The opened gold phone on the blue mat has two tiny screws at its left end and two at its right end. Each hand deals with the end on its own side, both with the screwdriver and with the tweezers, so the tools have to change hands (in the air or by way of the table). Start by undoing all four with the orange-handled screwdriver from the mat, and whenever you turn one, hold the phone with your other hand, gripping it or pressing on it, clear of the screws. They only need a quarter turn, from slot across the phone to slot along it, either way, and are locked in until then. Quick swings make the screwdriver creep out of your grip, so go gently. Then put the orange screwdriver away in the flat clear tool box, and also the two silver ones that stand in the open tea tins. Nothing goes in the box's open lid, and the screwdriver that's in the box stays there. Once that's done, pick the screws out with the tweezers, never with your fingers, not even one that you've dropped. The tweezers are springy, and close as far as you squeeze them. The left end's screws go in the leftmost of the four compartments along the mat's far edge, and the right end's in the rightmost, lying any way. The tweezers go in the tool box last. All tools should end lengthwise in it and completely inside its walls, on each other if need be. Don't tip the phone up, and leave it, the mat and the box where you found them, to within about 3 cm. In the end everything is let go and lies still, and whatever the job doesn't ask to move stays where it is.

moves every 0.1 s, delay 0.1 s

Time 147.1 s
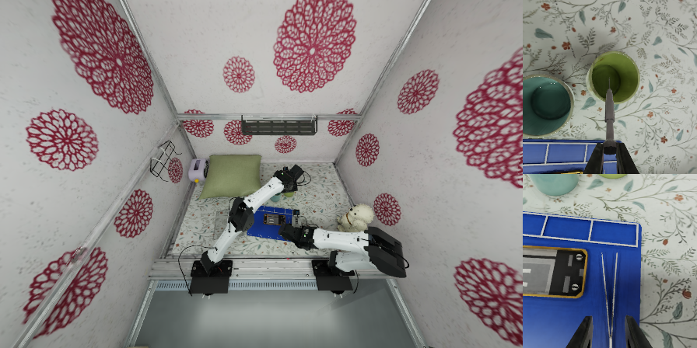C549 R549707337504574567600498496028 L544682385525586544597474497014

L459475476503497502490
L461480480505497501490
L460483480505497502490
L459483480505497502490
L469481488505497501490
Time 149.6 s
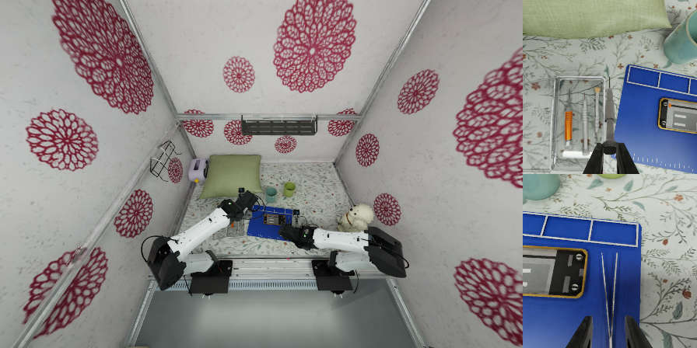C549 R549707337504574567600498496028 L477683349500586551600498503014

L474502489504499501490
L479502491503499500490
L483502493503499500490
L486501495503499500490
L489499496503500499490
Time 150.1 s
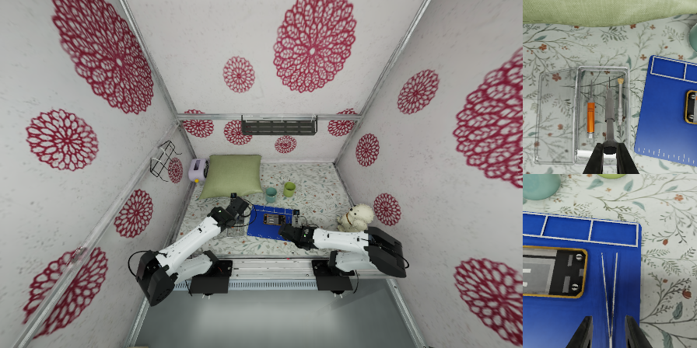C549 R549707337504574567600498496028 L468686344497585552600501504014

L490498497503499499490
L491498497504499499490
L492499497503499499490
L491500497503499499490
L491498498503499499490
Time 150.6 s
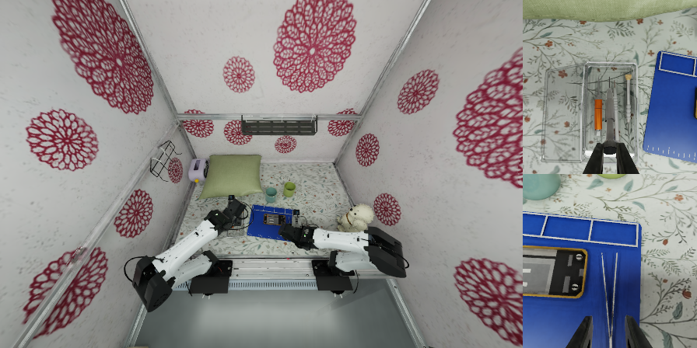C549 R549707337504574567600498496028 L465688342496585552600502504014

L494497499503499498490
L496496500503499498490
L498496500503499498490
L498496500503499498490
L498496500503499498490
L499495501503499498490
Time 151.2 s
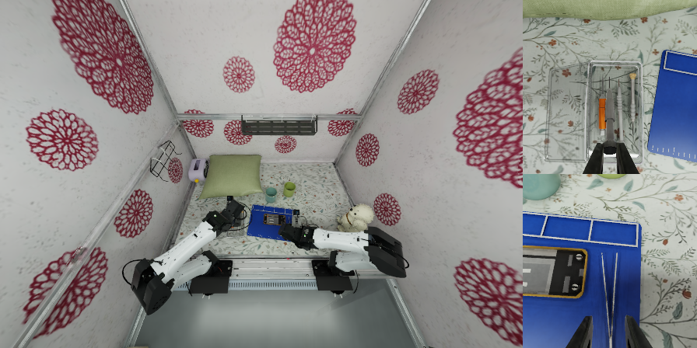C549 R549707337504574567600498496028 L463688342496585553600502504014

L499496501503500498490
L499498501
hold
hold
hold
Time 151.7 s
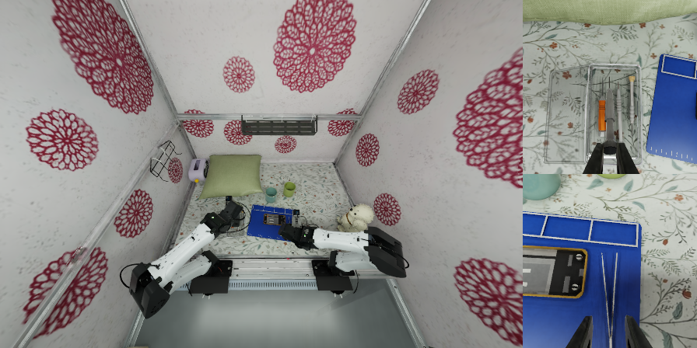C549 R549707337504574567600498496028 L463687342497583555600500504014

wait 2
L500504500499500500508
L501507501
L501515501
L502522502
L503526503
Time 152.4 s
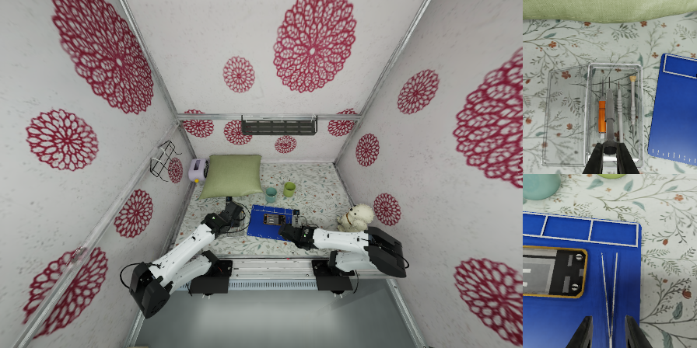C549 R549707337504574567600498496028 L463690342497584555600501505014

L505526504
L506523500501501499500
L506521496
L505520491
L505522487
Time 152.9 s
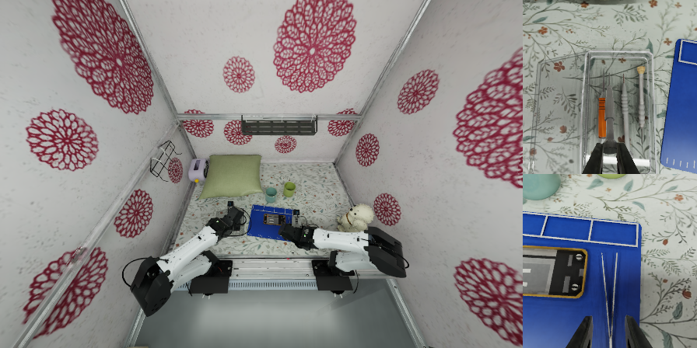C549 R549707337504574567600498496028 L463702341496584555600502504014

L504524485500500498508
L504523486
L503519489
L503515492
L503513494
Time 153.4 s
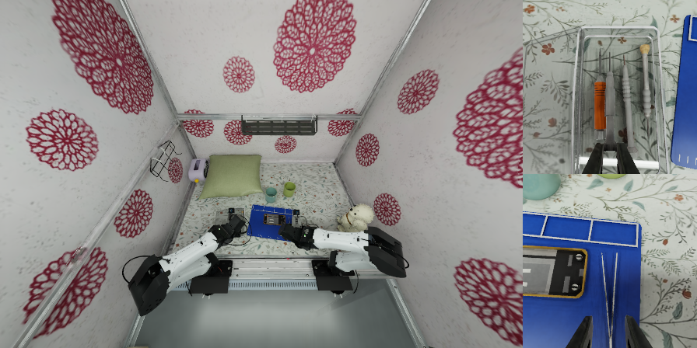C549 R549707337504574567600498496028 L463710337497583555600502503014

L503512495
L502511495
L502511495
L502511495
L502511495
